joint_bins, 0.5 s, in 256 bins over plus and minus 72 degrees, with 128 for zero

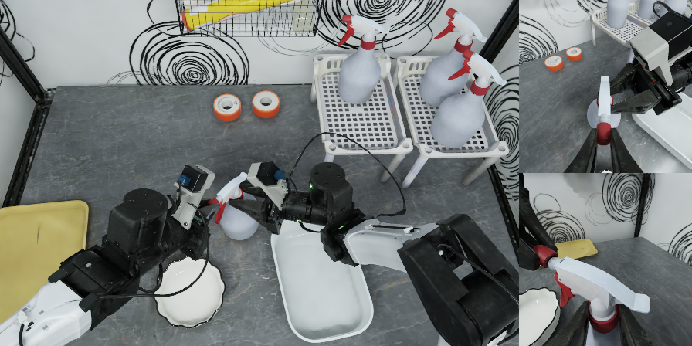R joints 29 111 49 49 -44 -8, 355 33 153, 26 95 -16, 96 -26 -3, 32. L joints -35 70 44 -5 2 -1, 306 80 206, 69 -52 -51, -59 -81 3, 15. Camera 6 1 845, 50 -1 -87, -2 -100 0

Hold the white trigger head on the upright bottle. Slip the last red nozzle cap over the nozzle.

127 128 128 128 127 128 72 129 131 125 134 128 128 22
